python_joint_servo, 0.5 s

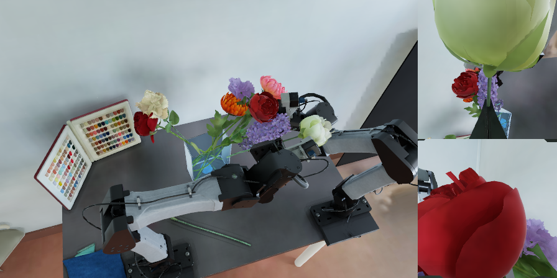R joints 22 77 26 73 -48 11, 262 -65 305, 29 93 24, 94 -32 10, 0. L joints -91 78 75 -23 -49 28, 121 -68 357, 74 -60 -29, -59 -38 -71, 2. Camera -248 223 1001, 55 -16 -82, -28 -96 0
right.servo_j([0.391, 1.347, 0.456, 1.271, -0.843, 0.185])
right.gripper.move(0.000)
left.servo_j([-1.584, 1.356, 1.305, -0.408, -0.853, 0.486])
left.gripper.move(0.002)

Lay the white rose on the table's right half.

left.servo_j([-1.738, 1.760, 1.742, -0.997, -1.220, 0.034])
left.gripper.move(0.001)
